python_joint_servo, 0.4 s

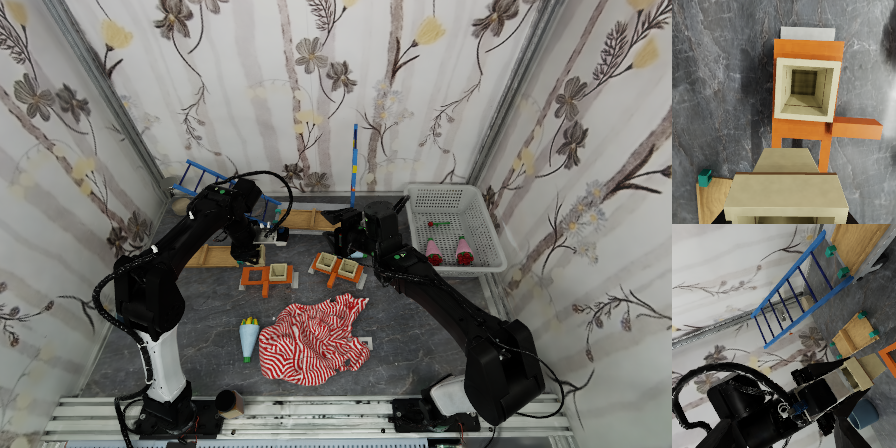R joints 27 81 63 0 -20 99, 376 -47 281, 64 71 -30, -41 -3 -91, 51. L joints -19 114 107 -77 6 65, 380 160 147, 7 -11 -99, -99 -8 -6, 49. Camera -123 -67 891, 63 0 -77, -1 -100 0
right.servo_j([0.465, 1.419, 1.095, -0.002, -0.351, 1.735])
right.gripper.move(0.051)
left.servo_j([-0.324, 1.998, 1.871, -1.340, 0.111, 1.141])
left.gripper.move(0.049)

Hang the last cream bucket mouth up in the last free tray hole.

right.gripper.move(0.052)
left.servo_j([-0.327, 2.027, 1.811, -1.362, 0.030, 1.187])
left.gripper.move(0.038)
